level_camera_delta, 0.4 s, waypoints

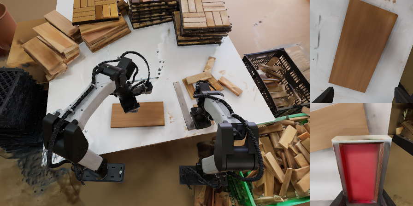R 192 812 315, -2 100 -3, 20 -2 -98, 42. L -113 701 375, 19 98 6, 36 -1 -93, 80. Camera 871, -2 88 47, 100 2 0

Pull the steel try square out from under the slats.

R433495529503518498458 L500500500500500500499
